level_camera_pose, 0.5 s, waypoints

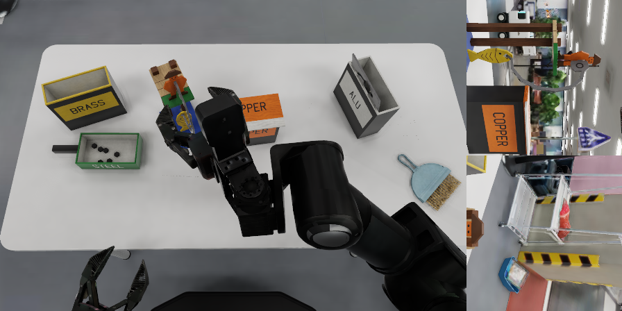R -75 521 314, -41 34 85, 90 0 44, 74. L -211 744 76, 40 -9 91, 92 0 -40, 68. Camera 848, 1 93 37, 100 -1 0
R481630328459534585590500544074 L447686269540491591592500460068

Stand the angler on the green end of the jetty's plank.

done
